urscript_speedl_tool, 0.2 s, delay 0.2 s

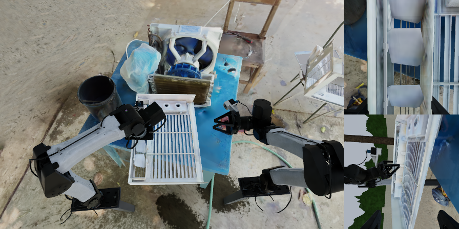R 173 701 362, -100 10 1, 10 99 6, 71. L -149 693 321, -13 93 33, 99 12 4, 61. Camera 882, -2 86 51, 100 3 0

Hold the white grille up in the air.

speedl(in_tool([-0.008, 0.011, 0.029, 0.08, -0.12, 0.20]), a=5) # right
rq_move(65) # right
speedl(in_tool([0.006, -0.005, -0.010, -0.04, 0.02, -0.03]), a=5) # left
rq_move(202) # left
